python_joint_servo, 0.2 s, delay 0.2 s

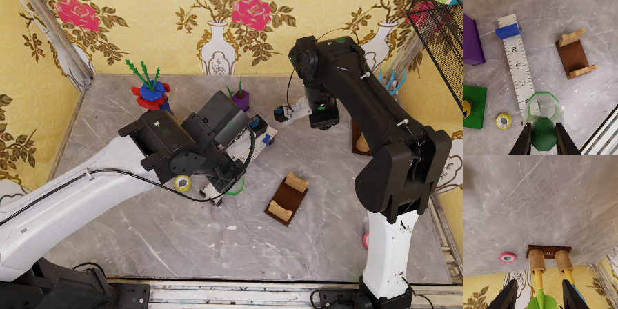R joints 17 127 125 -86 22 -75, 433 -233 164, 15 -34 -93, 99 6 14, 44. L joints -50 94 91 -61 -1 3, 257 6 224, 30 -32 -90, -78 -62 -4, 24. Camera 10 -9 726, 49 3 -87, 2 -100 -2
right.servo_j([0.301, 2.214, 2.183, -1.503, 0.380, -1.301])
right.gripper.move(0.044)
left.servo_j([-0.872, 1.646, 1.594, -1.062, -0.011, 0.050])
left.gripper.move(0.024)

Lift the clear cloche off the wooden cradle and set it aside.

right.servo_j([0.322, 2.209, 2.204, -1.473, 0.267, -1.272])
right.gripper.move(0.045)
left.servo_j([-0.791, 1.468, 1.503, -1.124, -0.066, -0.035])
left.gripper.move(0.021)
